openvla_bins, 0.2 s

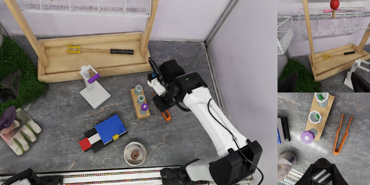R 90 47 767, -22 30 93, 82 -46 34, 30. L -415 -66 557, 17 -79 59, 97 22 2, 90. Camera 865, 11 -43 -90

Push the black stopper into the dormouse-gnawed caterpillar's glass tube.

109 118 135 126 134 142 56 128 128 128 128 128 128 255
